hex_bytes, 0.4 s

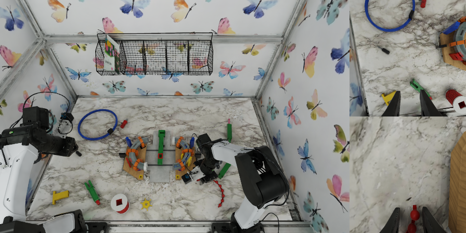R 115 868 333, -22 96 -15, -47 3 88, 34. L -394 649 374, 7 91 41, 99 0 -17, 28. Camera 883, 0 78 63, 100 0 0

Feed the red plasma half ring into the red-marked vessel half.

7FD80A8037F47FE7FBFFF800800800800800800B19
